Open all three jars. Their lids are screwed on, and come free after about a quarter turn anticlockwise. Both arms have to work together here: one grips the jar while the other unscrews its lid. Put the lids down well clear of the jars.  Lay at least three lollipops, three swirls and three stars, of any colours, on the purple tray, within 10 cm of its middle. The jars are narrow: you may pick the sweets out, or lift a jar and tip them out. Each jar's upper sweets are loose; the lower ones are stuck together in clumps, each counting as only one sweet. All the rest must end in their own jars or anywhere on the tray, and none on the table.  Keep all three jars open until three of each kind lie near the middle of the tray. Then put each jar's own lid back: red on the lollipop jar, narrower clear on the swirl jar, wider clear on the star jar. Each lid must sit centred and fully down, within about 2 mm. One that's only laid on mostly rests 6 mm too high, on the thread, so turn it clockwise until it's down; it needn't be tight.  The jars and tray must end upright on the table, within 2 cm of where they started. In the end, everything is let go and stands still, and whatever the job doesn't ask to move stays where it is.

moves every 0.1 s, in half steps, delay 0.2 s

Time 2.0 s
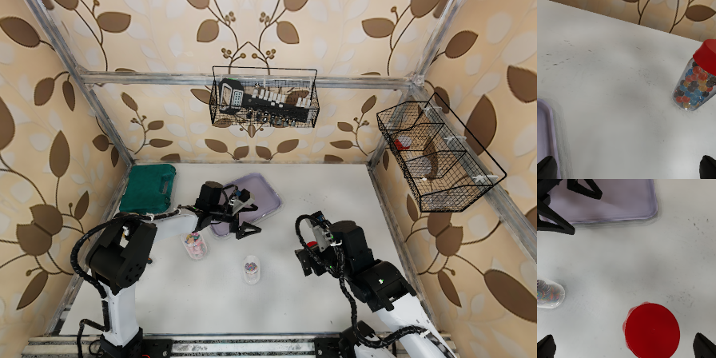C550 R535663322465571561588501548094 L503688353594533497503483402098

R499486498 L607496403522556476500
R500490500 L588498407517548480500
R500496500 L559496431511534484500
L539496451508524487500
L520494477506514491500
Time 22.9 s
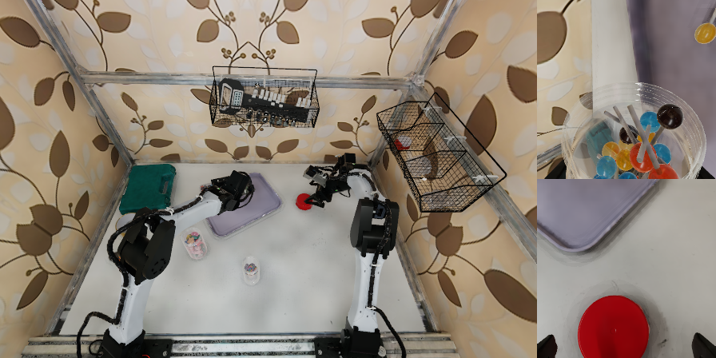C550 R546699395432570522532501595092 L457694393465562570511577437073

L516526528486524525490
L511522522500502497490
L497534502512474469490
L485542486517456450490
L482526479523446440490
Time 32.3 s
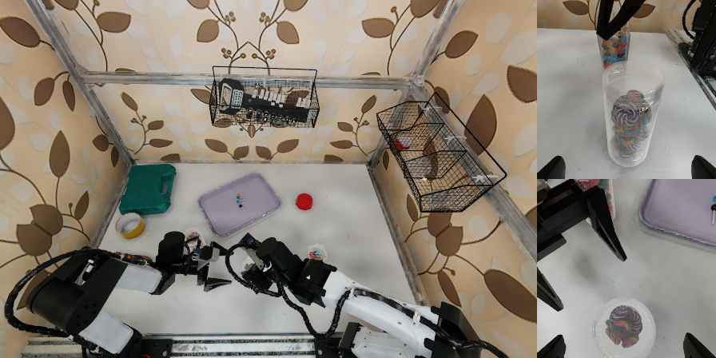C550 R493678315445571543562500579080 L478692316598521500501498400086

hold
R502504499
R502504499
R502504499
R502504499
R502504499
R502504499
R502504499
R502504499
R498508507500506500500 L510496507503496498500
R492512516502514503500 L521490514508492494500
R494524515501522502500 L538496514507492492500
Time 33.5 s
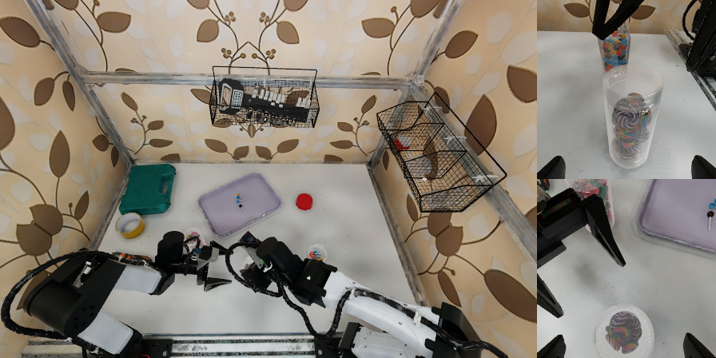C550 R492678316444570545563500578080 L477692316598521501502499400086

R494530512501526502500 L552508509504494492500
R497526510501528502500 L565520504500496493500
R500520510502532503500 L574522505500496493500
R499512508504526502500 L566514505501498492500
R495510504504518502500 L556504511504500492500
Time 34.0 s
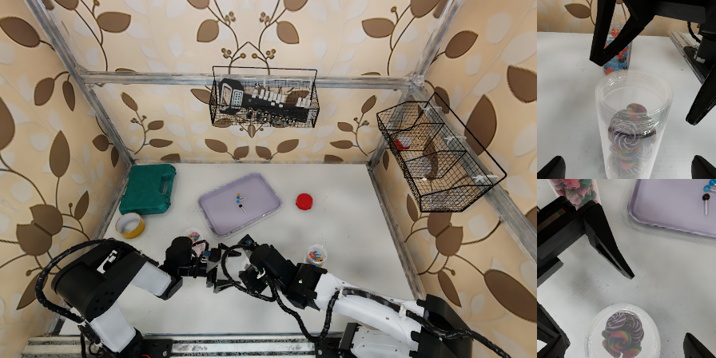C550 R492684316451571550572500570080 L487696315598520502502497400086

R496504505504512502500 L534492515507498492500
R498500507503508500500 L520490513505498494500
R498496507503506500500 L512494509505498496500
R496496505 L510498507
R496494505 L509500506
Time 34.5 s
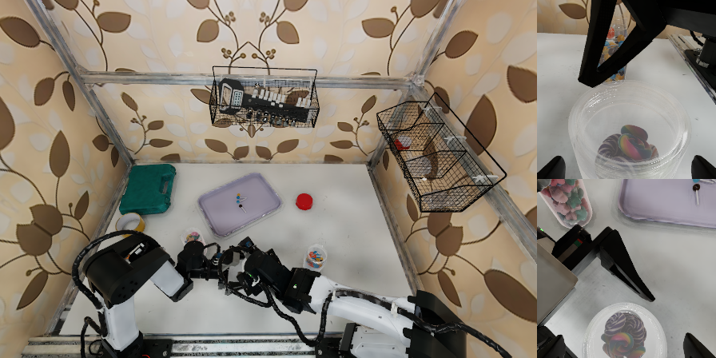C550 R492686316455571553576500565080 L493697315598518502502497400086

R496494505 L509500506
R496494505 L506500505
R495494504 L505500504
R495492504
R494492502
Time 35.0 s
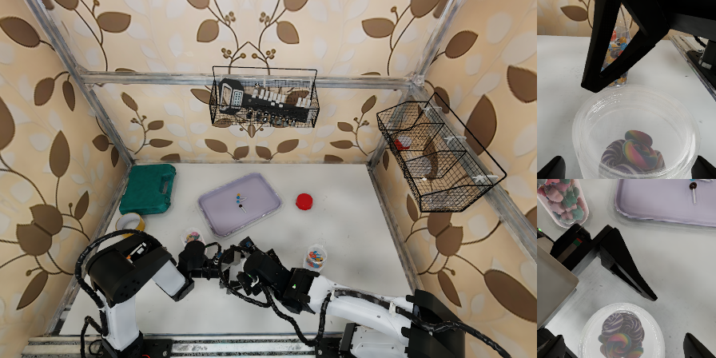C550 R492687316456571554577499564080 L493697316598517502502499400086

R494492502
R495492504
R497494502
R498496501
hold
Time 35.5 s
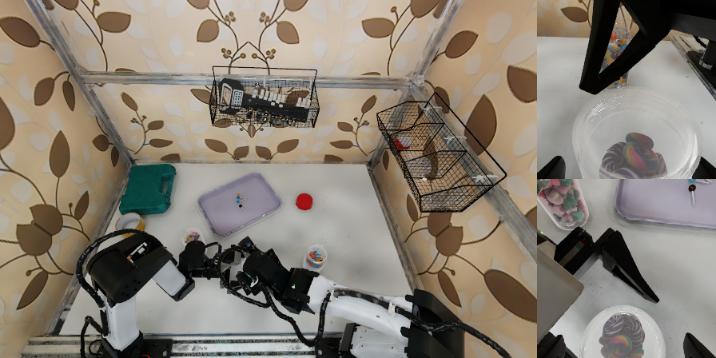C550 R491686317456571555577499564080 L494696316599517502502499400086

hold
R500498500500500500460 L500502500500500500460
R500498500500500500460 L500502500500500500460
R500498500498500501477 L500500500500500500471
R500500500498500501484 L498500501500500500483
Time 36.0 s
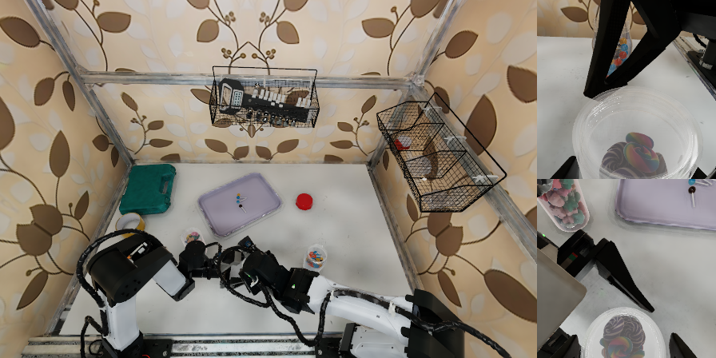C550 R491686317455571555577499564057 L494697316599517502502499400061

R500500500498500501484 L498500501500500500483
R499498498500500500484 L498500501500500500483
R486498485498474501490
R475498476498450501490
R477498472498428501490
R479500466501412502490
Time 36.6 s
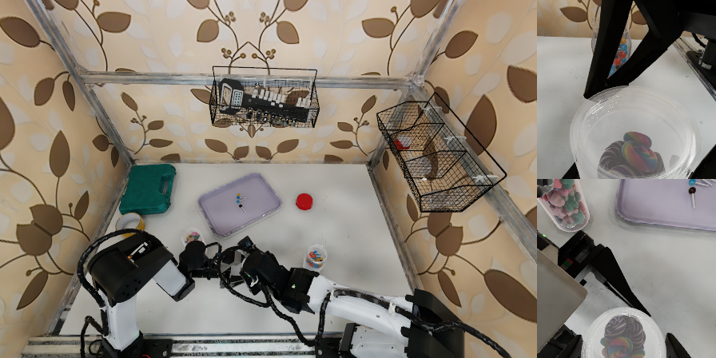C550 R491686317455571554576499565054 L494697316599517502502499400055

R484502462502400503490
R489504458502396503490 L499500496
R494504455501396504490 L501500494
R498506457500398503490 L501502494
R502506459497400502490 L499502496
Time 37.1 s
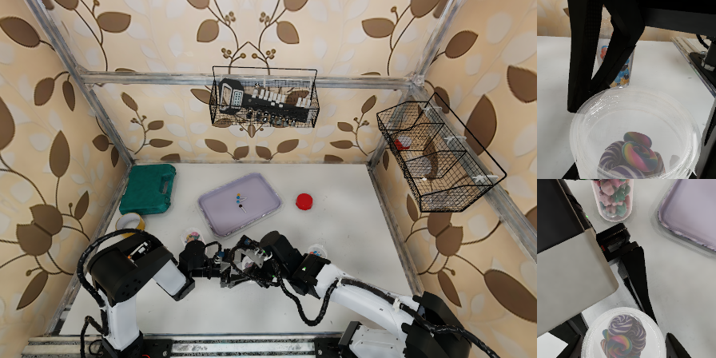C550 R491685317437571530542500591054 L494696316599517503503499400055

R506504461497404502490
R509504461497408502490
R511502462495412504490
R512500466495418504490
R511498472495424506490
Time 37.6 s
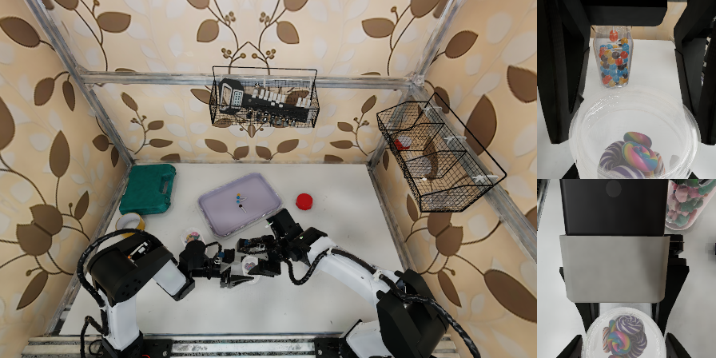C550 R491686316431572493491501600054 L494697316599517502503499400055

R512498473495432506490
R512496476493440508490
R514492475492446506490
R514488475491448504490
R510482483491460504490
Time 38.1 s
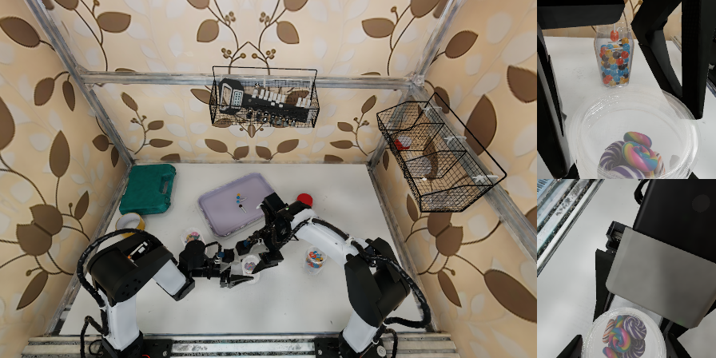C550 R491685316440572466452501588054 L494697317599517503503499400055

R504480489488472504490
R501474494492482506490
R499470498496490508490
R504482492494494505490
R512496479487496500490
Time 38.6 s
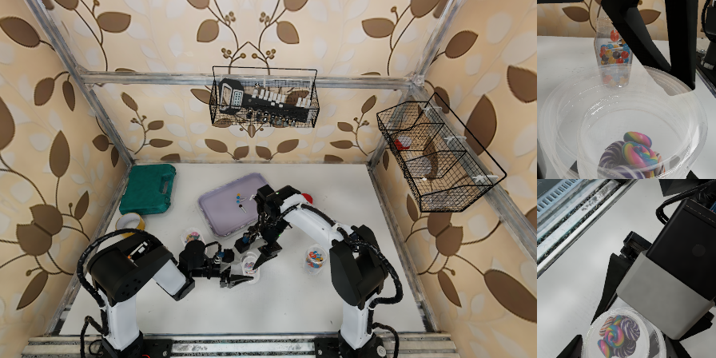C550 R490681318446572456435498576054 L494697316599517502502499400055

R514502475483498498490 L499500506
R514502472482498496490 L500500507
R514502472482498496490 L500500507
R515502474482498496490 L500500507
R512502476483500498490 L500500507
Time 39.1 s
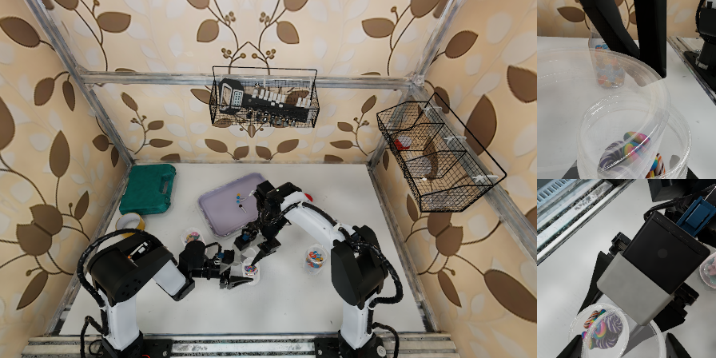C550 R489679319445572457434494575054 L494697315599517500501498400055

R508502481486500498490 L499500506
R505504484489500498490 L501500504
R503504488492500499490 L501500504
R501504492
R502504496
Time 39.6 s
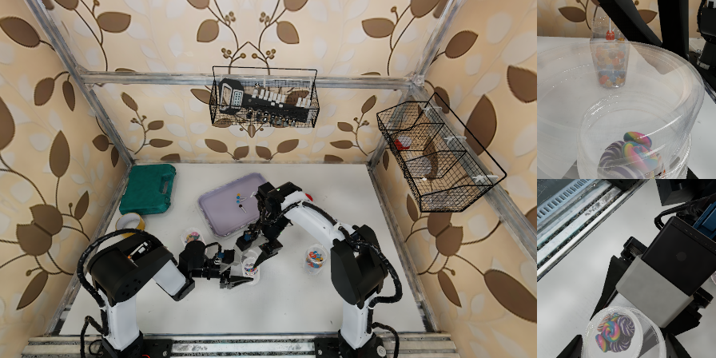C550 R491679317446570453434499575054 L494697316599517501501499400055

hold
hold
hold
hold
R516494505
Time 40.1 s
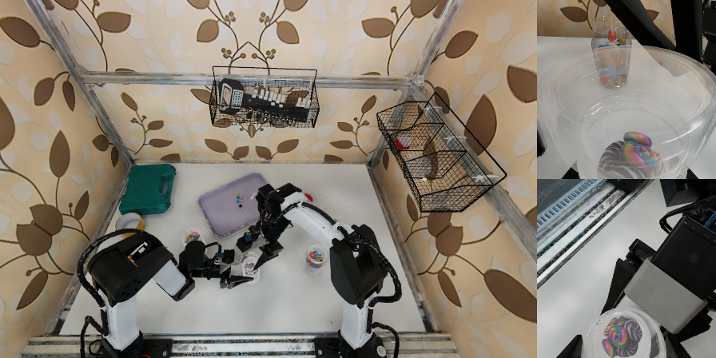C550 R491680316446569452434501575054 L494697316599517502502499400055

R532490509
R557488547503514500490
R574486582506526501490
R585498614510534500490 L498508507491494504490
R587510630514536499490 L496518515483490510490
R584536627512534496490 L501512552466468518490
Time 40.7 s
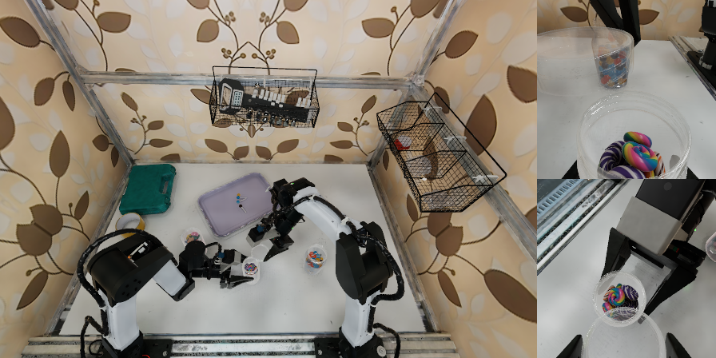C550 R500679325441569458442501582054 L494697316599517502502499400055

R585554621511534494490 L506508588451446524490
R596570613511536494490 L513498618441432524490
R606576608511540494490 L516486632438428521490
R617580600508544497490 L515480644435432513490
R621588589503546498490 L509474650435434506490
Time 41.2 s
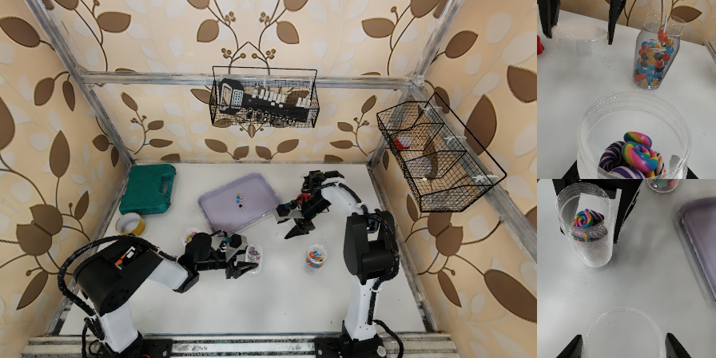C550 R520688348431569476467500595054 L496696329594527520526482405055

R607588573502542499490 L500474657437438499490
R591582562503538500490 L491482662436438495490
R553566541506524501490 L477502664430436493490
R526554528506512501490 L472510660424434489490
R504540515503504500490 L484510622430440483490
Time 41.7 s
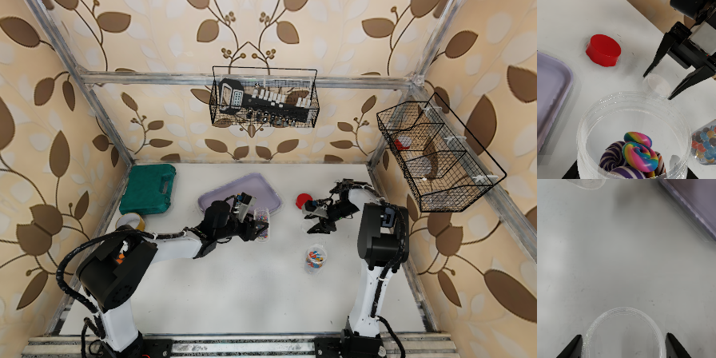C550 R545706361427569497498502600054 L500689362580541544560450437055

R496534508 L494510589436448478490
R495522506 L498528541433452477490
R495512506 L502540519426452478490
R497508510500502500526 L503538510426450478490
R497508510500502500526 L504528512428450477490
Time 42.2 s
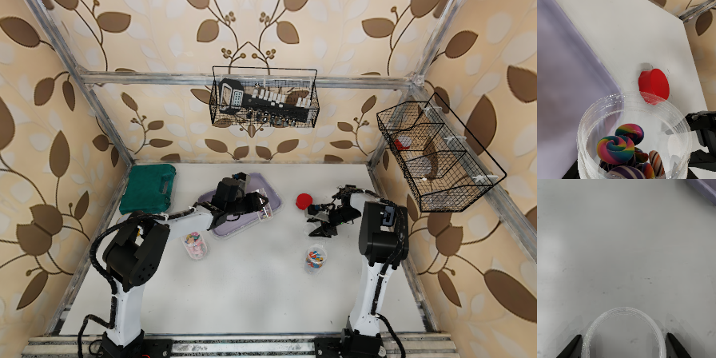C550 R545712362427568498499502600054 L499693379569553549568429481055

R496490501499498498519 L513508520436448471490
R497468492498494497500 L522494526441448464490
R504448495500494497500 L520500527435440456490
R511430502503496498500 L515512526426432448490
R513432510508498497500 L508510527433436453490
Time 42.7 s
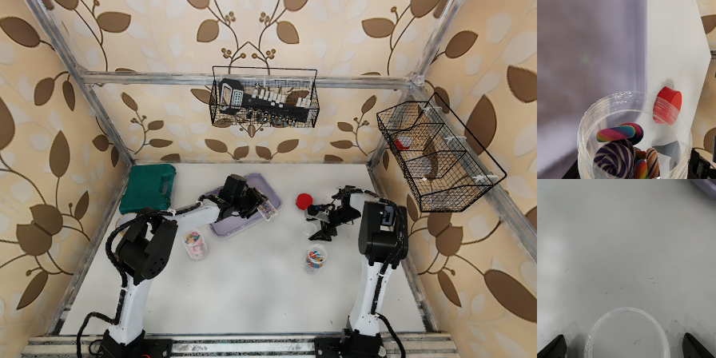C550 R545712361427568496499505600079 L500699382563563546555423532055

R512434513511498494500 L502502529442444459490
R511446512511498494500 L505484526476474478490
R510458507509498496500 L506470525507498492490
R509466506509498496500 L503474510532526513490
R509468506509498496500 L502482499550546530490
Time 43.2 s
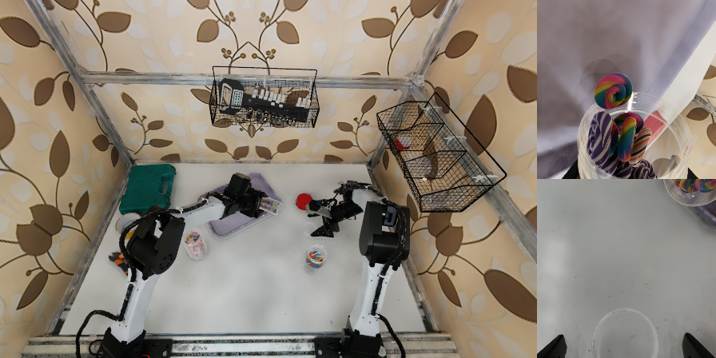C550 R546706362427568496498505600079 L502703385561566544524431568055

R508470507509498496500 L501474492554550532490
R508470507509498496500 L498466487553548531490
R506472508508500494500 L496450491548540521490
R506482505505500496500 L497440490543534518490
R504494502 L498444494532524509490
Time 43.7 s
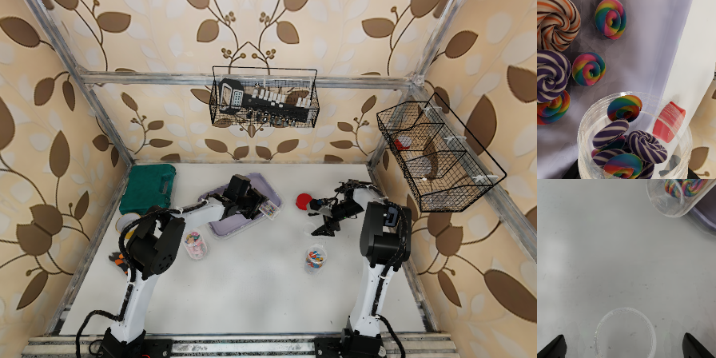C550 R546703362427568497498503600079 L501704383561566543549425545055

R503506498 L503446500524516502490
R503508498 L505448504519508498490
R502508499 L504450505515506496490
R500508497 L504450505514504495490
R499506498 L504450505514504495490
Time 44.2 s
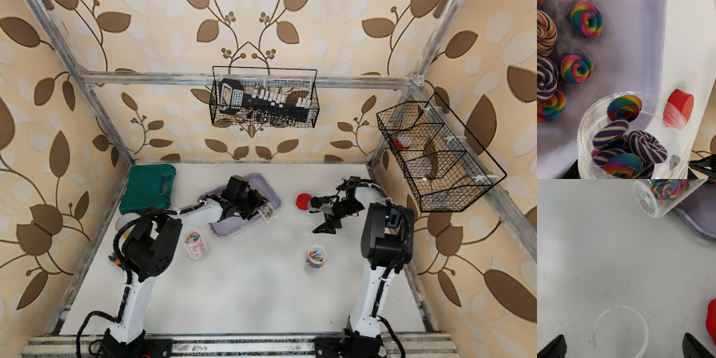C550 R547701362428569498498500600079 L501703382561566543559425531055

R499506498 L505454506511502494490
R499506498 L506462508509500496490
R500506500 L504480505505500496490
R499506498 L502496503
R500506500
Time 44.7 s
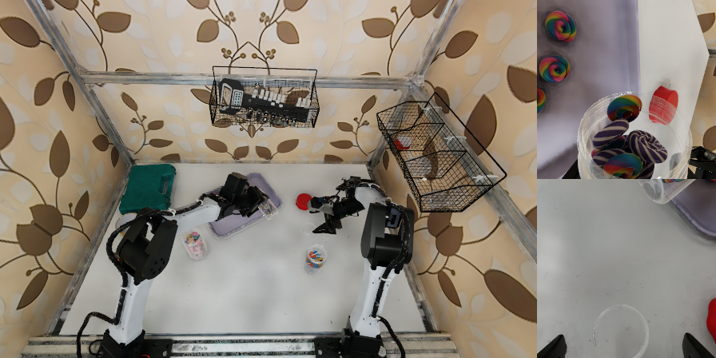C550 R547701362428569498498500600079 L501697382563563546558423526055

R500506500
R500506500
R499506498
R500504500
R500504500
R500504500
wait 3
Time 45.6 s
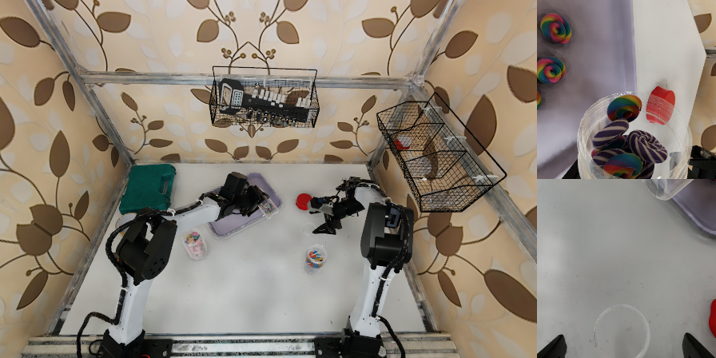C550 R547702362428569497498501600079 L501696382563562546558422525055

hold
L504492502518512504490
L508480504538524507490
L503470500561538515490
L497466490576548521490
L489438488586552525490
L488402494598554524490
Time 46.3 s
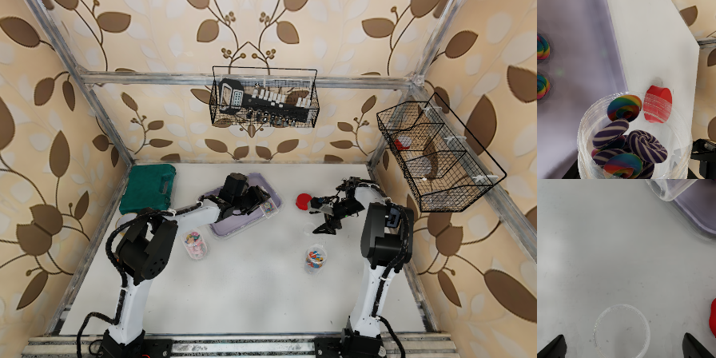C550 R547702362428569497498501600079 L502696383566557549563423506055

L495398469602558524490
L492412446601558522490
L494444395589560519490
L498466360577562513490
L500472336571566505490
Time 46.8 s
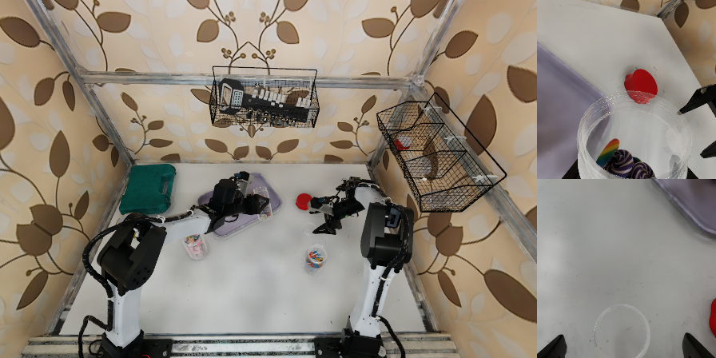C550 R547702362428569497498501600079 L500686373576541549564448444055

L507464328568568497490
L507454322573572488490
L504452318578576481490
L492470322576576478490
L484490328571572475490
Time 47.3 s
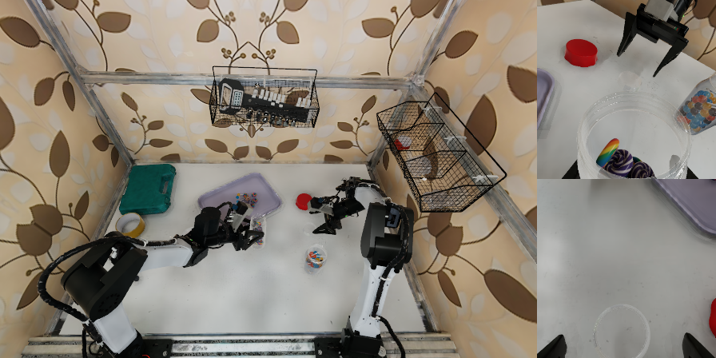C550 R547702362428569497498501600079 L498686343590531530539472412055

L480518363551556482490
L481540394533542488490
L489548438520526493490
L493550463511514494490
L495544476506508498490
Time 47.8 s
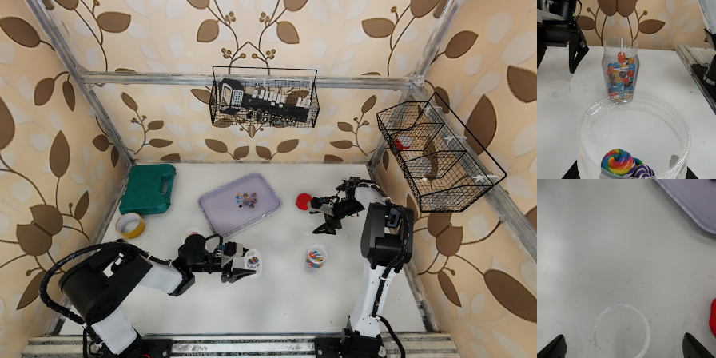C550 R547702362428569497498501600079 L495689317598517504504498400055

L493544480500506500490
L493532480498506501490
L493524480497506502490
L491516482498504501532
L492518483497504502532
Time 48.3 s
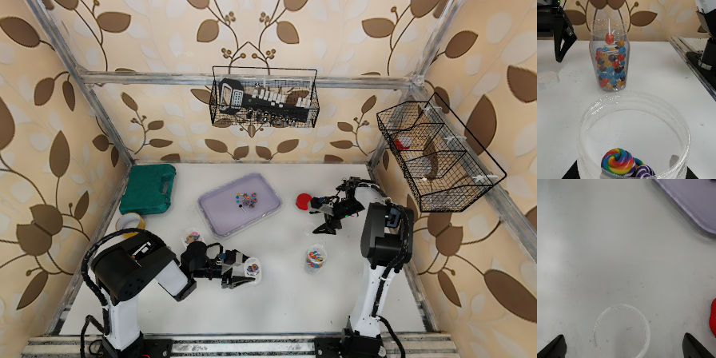C550 R547702362428569497498501600079 L495696316599516501501501400055

L491520482495504504522
L491526482492504506500
L491526484492502506500
L494518489494502505500
R479496508504504505500 L478518491490504510500
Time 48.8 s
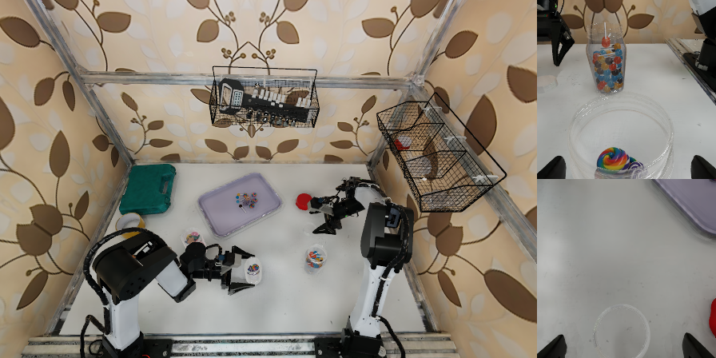C550 R547702362428569497498501600079 L495696314599515500500502400086

R460492517506510511500 L461518491486506515500
R414484512504510519500 L426506491483502518500
R374470504504510529500 L398486496483496518500
R342454495506504535500 L412470499493494520500
R331440494509502538500 L438468497498498524500
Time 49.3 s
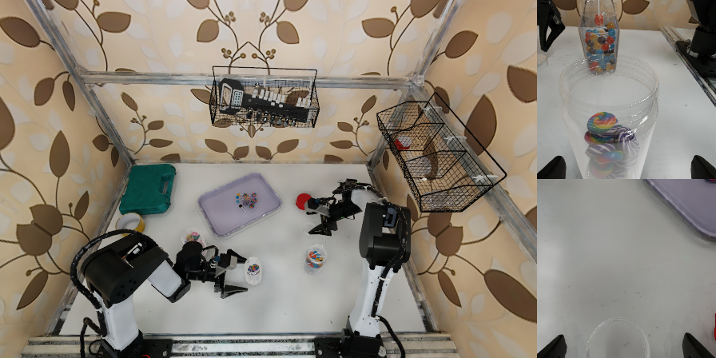C550 R541705362425566499501503600079 L487699313598521498499496400086

R332434495509500543507 L466476488503504530500
R334434491508498544507 L476480488505506536500
R334434489506494545509 L470478497507506540500
R335430486506492545506 L461476504508504544500
R335426483506488545506 L442478513505504546500
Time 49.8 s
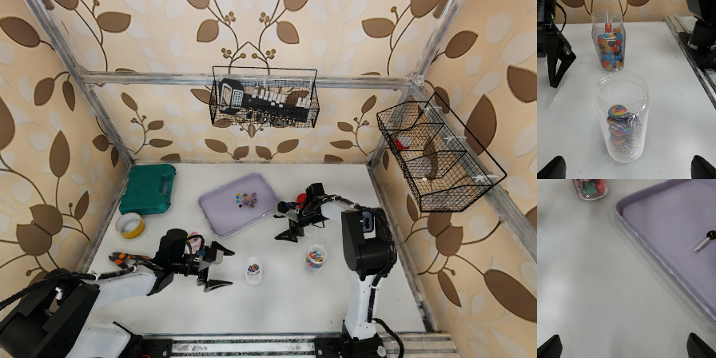C550 R506701355413548494496505600087 L478687314594534501499507400086

R336424477506486545500 L426480521500502547500
R340428472505484546500 L404486522493502550500
R342440465502482543500 L392492518485504551500
R361462461497484537500 L376500525478506551500
R377468462498484531500 L366502525471508549500
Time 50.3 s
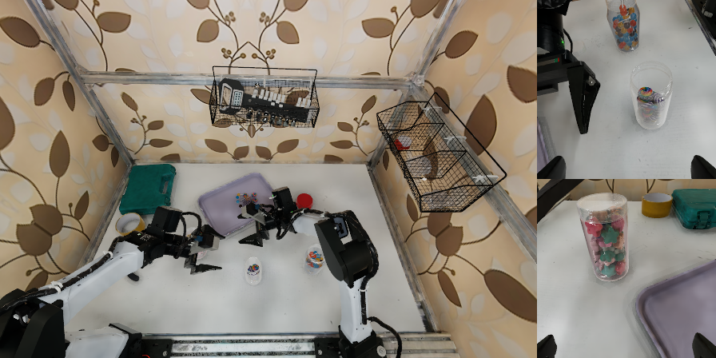C550 R477693349405529486486502599093 L469678323585552505496515401086

R409468475502490526500 L372500526473508540500
R433466487507492522500 L384498522474508532500
R462462499510496517500 L415498506477508522500
R476466505510500513500 L440498500479506516500
R485468506510500510500 L467496482482504509500
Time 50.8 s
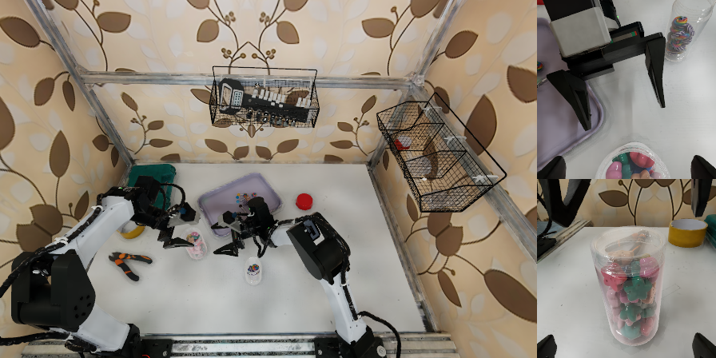C550 R457695341405516475476506597093 L444678340569572501495507400086

R486474505509500508500 L480492477486502505500
R486474505509500508500 L488492474488500504500
R486474505509500508500 L489490478490498503500
R488478504508500507500 L490490480490498503500
R493486500506500505500 L490490480488498501500
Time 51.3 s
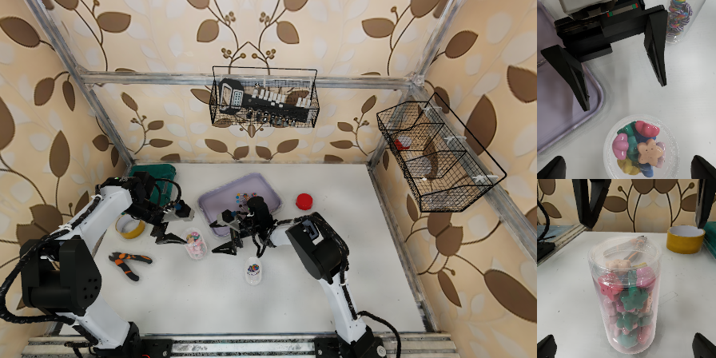C550 R456693341404514476476504597093 L442679340567574497492504400086

R496494501 L492490483491498502500
L494490489493498500500
L498494491
L499494496
hold
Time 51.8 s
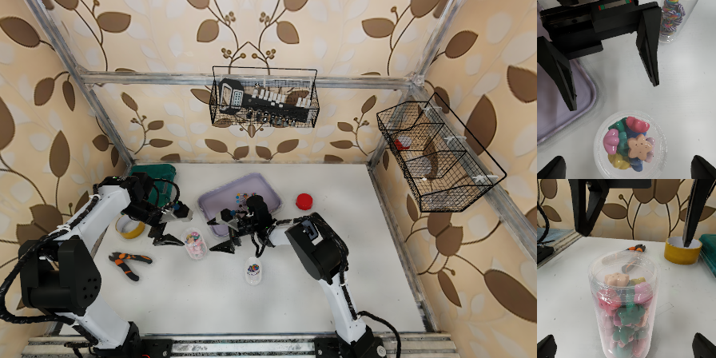C550 R455691341404512475475501597093 L440678338567574494492499400086

hold
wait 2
L507508502504502499500
L515516504507506500500
R485510494496492501500 L518528497506516501500
R470516487494482502500 L520538487503524500500
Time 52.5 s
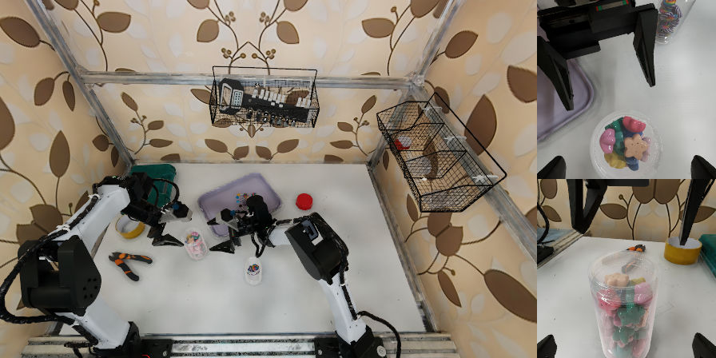C550 R455691341404512476475501597093 L440678338567574494492499400086

R446524481494472505500 L516544485498530501500
R432528469492464506500 L514548485496532501500
R439524468492468503500 L508544491493528500500
R453518470494474502500 L509530498496522501500
R480508480494482499500 L509518498497516500500
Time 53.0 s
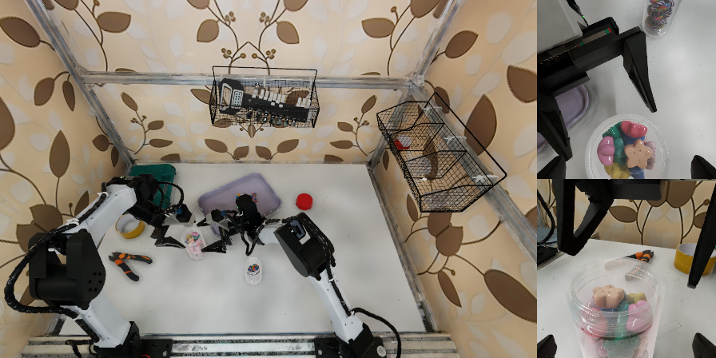C550 R445694341407509465465499594093 L442682338565575487481500402086

R497504490494490499500 L510514493497512500500
R505506494493494498500 L509512488494508499500
R508508494493494498500 L508512491494506499500
R506508495496496498500 L508512491494506499500
R506510495496496498500 L508512491494504499500
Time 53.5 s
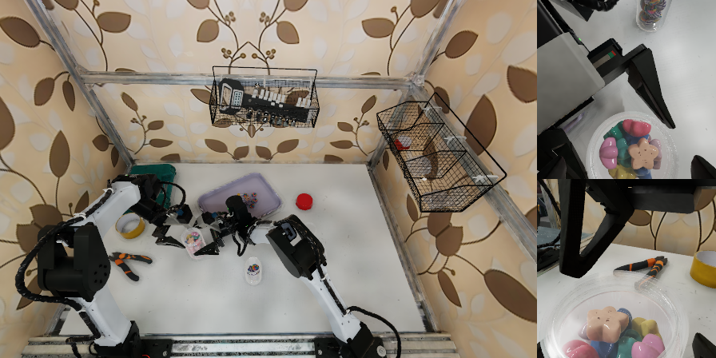C550 R440694338410507458458499591093 L442684338565575484475501403086

R505508496 L508510494496504501500
R504508499 L506506495
R504506499 L502504496
hold
hold
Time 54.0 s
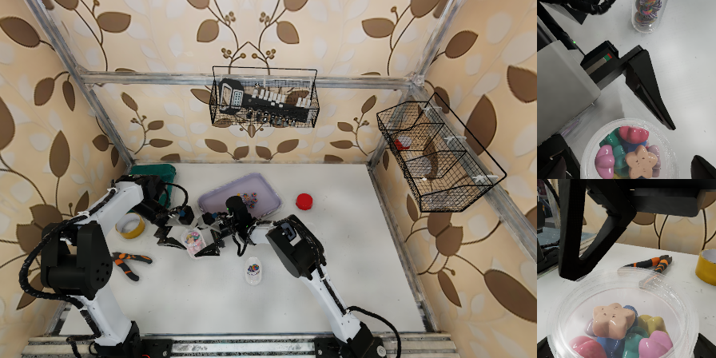C550 R441695337410507456456501590093 L443685338564574481473500404086

hold
R500500500500500500460 L499502498498500501462
R500500500500500500460 L499502498498500501462
R500500500500500500474 L499502498499500498480
R500500500500500500484 L498502501500500500483
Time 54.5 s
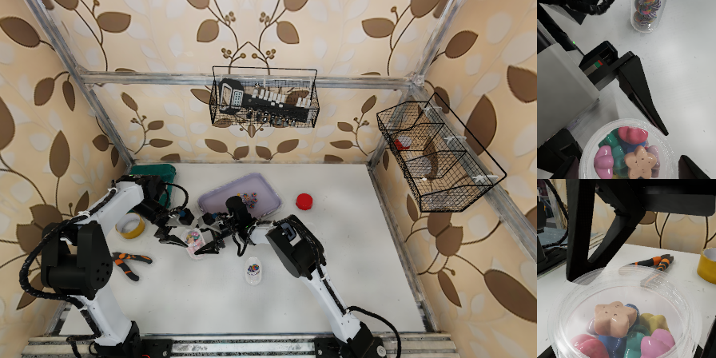C550 R441695337411507456456502590065 L443685337564574481472499404066

R500500500500500500484 L500502500500500500483
R500500500500500500484 L500502500500500500483
L502502516500482500490
L502502533502464499490
L502500533503442500490
L499500533503428500490
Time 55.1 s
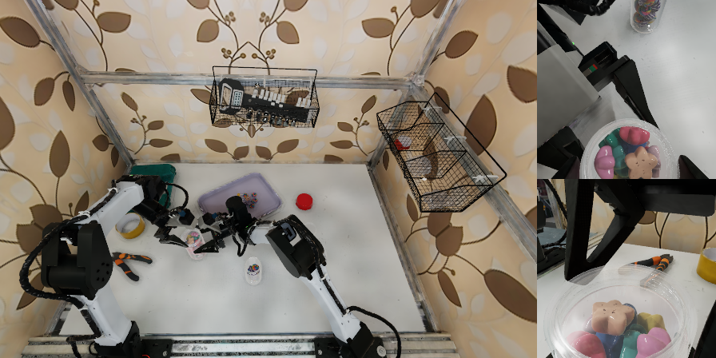C550 R441695337411507456456502590065 L443685338565574482476498403066

L497498532503418500490
L494496532503416500490
L491496532502414499490
L488494531501414502490
L483494530500412503490
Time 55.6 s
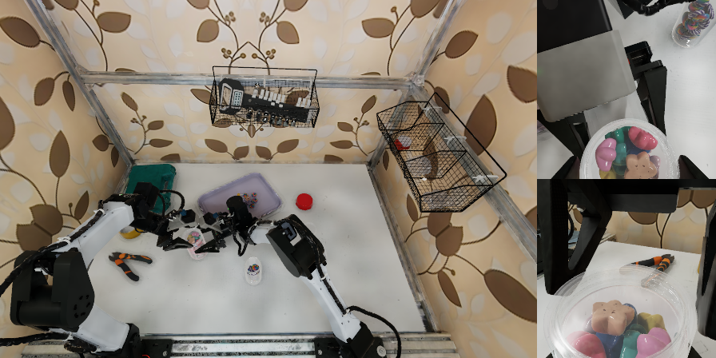C550 R441695337411507455455502589065 L444685338566574511518498402066

L480494530500410503490
L476496528501406502490
L472496523501402502490
L472498519501402502490
L469498515501402502490
